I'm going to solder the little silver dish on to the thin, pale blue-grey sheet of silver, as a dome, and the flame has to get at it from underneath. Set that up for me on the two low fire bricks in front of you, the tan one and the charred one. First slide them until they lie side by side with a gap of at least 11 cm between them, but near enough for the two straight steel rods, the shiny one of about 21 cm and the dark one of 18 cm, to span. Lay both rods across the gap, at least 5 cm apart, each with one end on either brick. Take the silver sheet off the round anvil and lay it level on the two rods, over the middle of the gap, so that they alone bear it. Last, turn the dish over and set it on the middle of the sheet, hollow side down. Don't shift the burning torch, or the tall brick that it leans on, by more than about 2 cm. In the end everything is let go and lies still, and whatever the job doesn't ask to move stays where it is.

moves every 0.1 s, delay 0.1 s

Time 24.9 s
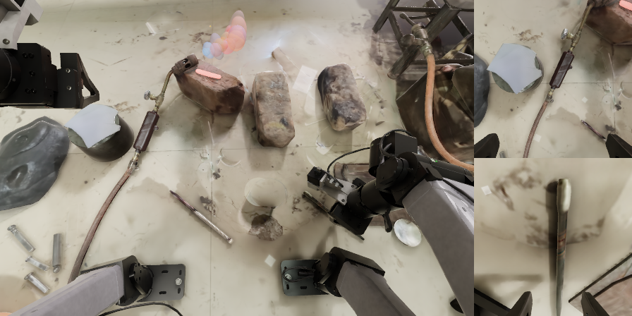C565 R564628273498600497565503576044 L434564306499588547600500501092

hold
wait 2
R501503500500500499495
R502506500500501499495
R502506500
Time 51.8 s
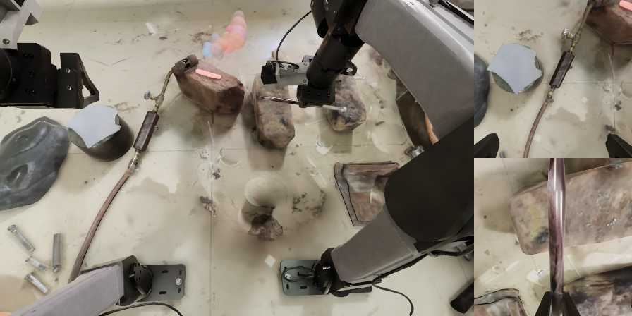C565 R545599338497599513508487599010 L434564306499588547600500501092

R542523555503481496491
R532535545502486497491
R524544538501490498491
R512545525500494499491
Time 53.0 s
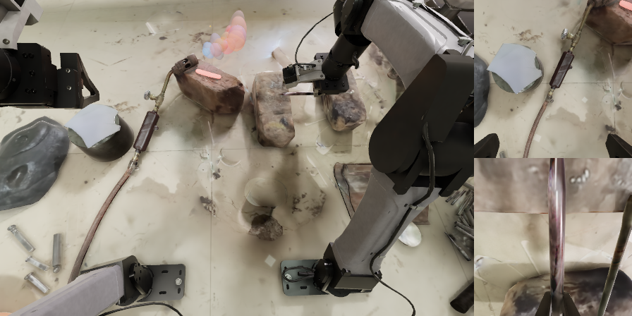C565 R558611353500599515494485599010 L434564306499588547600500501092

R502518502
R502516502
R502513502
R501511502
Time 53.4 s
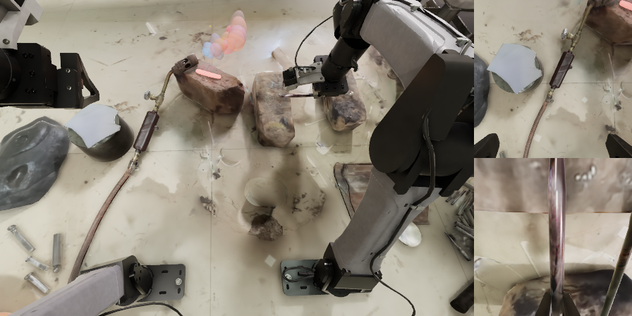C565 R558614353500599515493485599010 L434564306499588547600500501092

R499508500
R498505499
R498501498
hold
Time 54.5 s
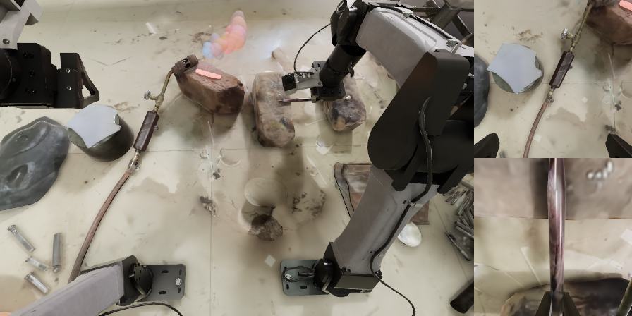C565 R558618352498599514492486599010 L434564306499588547600500501092

R501501497 L499498503502503503500
R501501497500500500491 L490506515501510508491
R501502496 L481513526500517514491
R501501494498500500519 L470526539497524518480
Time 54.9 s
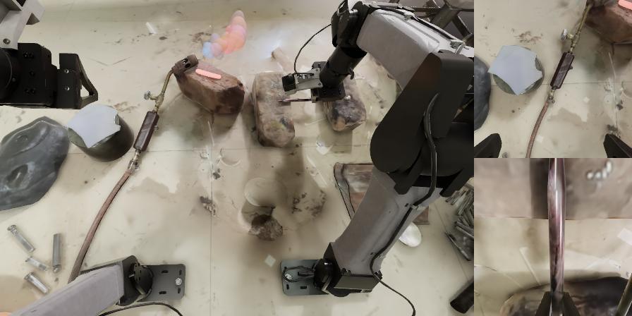C565 R558618352498599515492485599010 L433565308499588548600504494084

R500501492497500500519 L462537546494527521485
R500492486495500501521 L457543548492529522478
R499482481494500501506 L457544547492531522485
R496463478494502506507 L456543546491533520477
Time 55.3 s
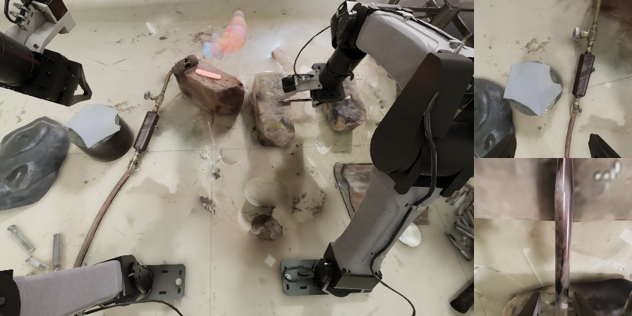C565 R558619350498599511492489599032 L422578321496592539593518468055

R494443481496504510500 L456541545491534519484
R504431481501513522515 L456538546491535518477
R513431475503522533513 L457537544491536517485
R527439466504530540520 L458537543490535515478
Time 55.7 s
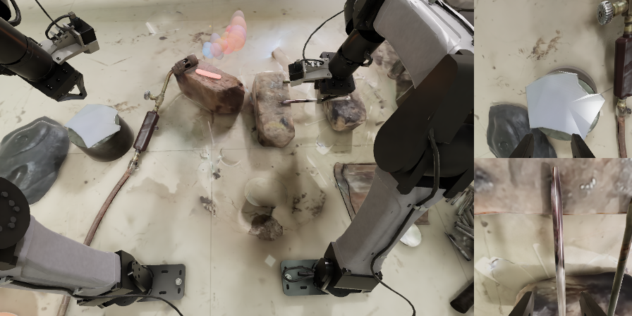C565 R560606347483598511502489599048 L410593335494595530575524438025

R531439465507534543514 L458539542490534514485
R529443464509534543521 L462539539492528512487
R526447463510533543514 L467539533494522510494
R524453465511531539518 L477537520496514507493
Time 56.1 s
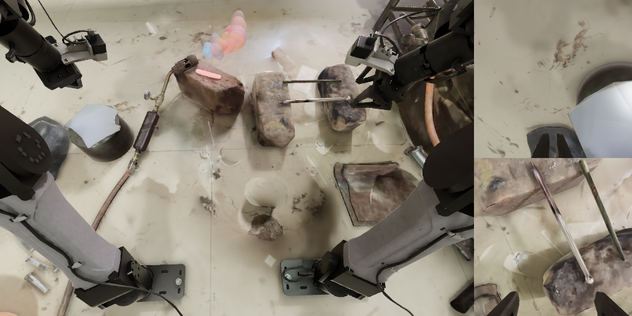C565 R577594337455584531544491589074 L399605350492596525552526419002

R523457467512529535511 L484534512499507505500
R518464471510524526512 L492531500498503502500
R516470475509519518507 L497532491495501500500
R506476485507511511500 L497522491496500500500
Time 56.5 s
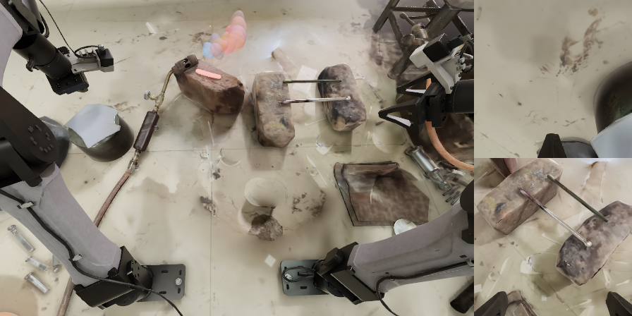C565 R588588326446568551570502572091 L397614352492597524547525415000

R498479493506505506500 L496512494
R493481498505502504500 L495505497
R491482499504501502500 L495503497
R491483499503501502500 L495502496
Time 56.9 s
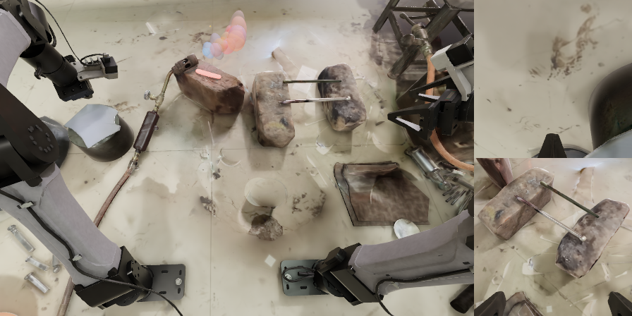C565 R590587325446564554572503569091 L397617352492597523547524415000

R492483498503501501500 L496502495
R494485498503501501500 L496502495
R495490498 L497502496
R496496499 L498500498
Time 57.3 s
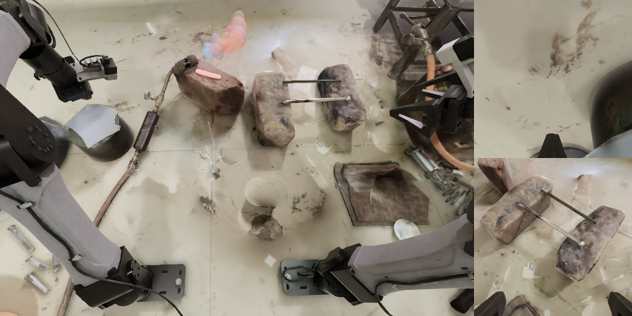C565 R589583325446562557573500568091 L396617351491597522548524415000

R498501499
R499502499
R499502499
R499502499
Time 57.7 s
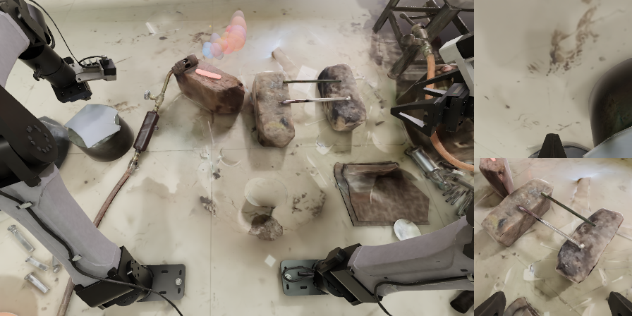C565 R588583325446562557573501568091 L396617351491597522547524415000

R499502499
hold
hold
hold
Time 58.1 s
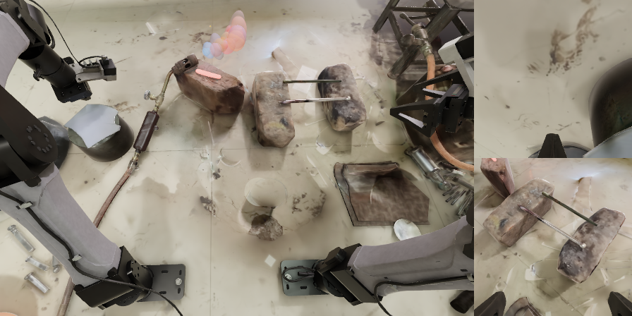C565 R588583325446562557573502568091 L396618350491597522547523415000

hold
L503499496
L505499493
L507498490
L507492492503500501500
L505486495505500502500
L506486496505500502500
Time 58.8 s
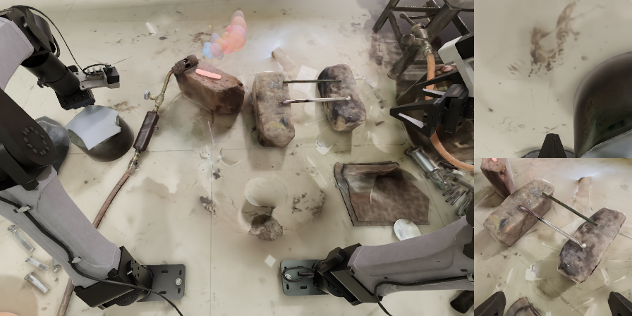C565 R588583324446562557573502568091 L398620346492598519548520414000

L506489496503500501500
L507492494
L506493497
L505493499
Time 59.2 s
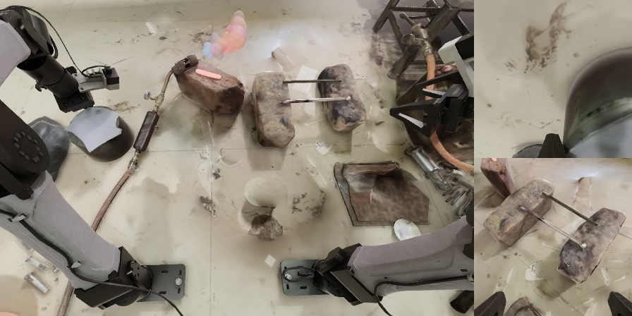C565 R588583324446562557573502568091 L399619344491598520547522415000

L504493501
L504493500
L504493500
L503493500
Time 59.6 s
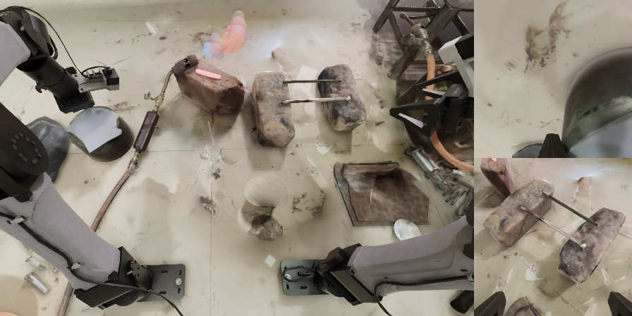C565 R588583324446562557573502568091 L399618344491597521547523415000

L502495501
L502498501
hold
hold
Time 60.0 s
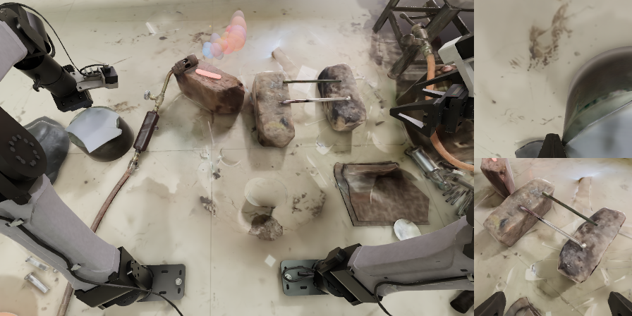C565 R588583324446562557573502568091 L399617344491597522547524415000

hold
hold
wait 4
L501489504503502498514
L503477509507504497506
